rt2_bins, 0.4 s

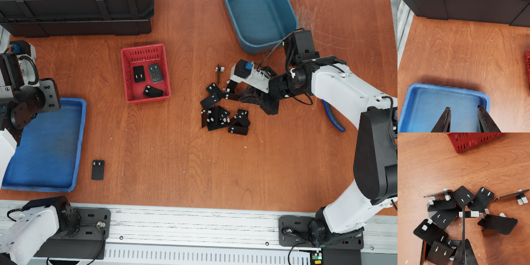R 319 -110 58, 0 69 -73, 97 -17 -16, 2. L 294 351 131, 56 10 -82, 17 -99 0, 30. Camera 8 4 855, 26 -1 -96, 4 -100 2

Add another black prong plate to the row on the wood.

0 129 128 128 128 127 128 255 128 128 128 128 128 128 174
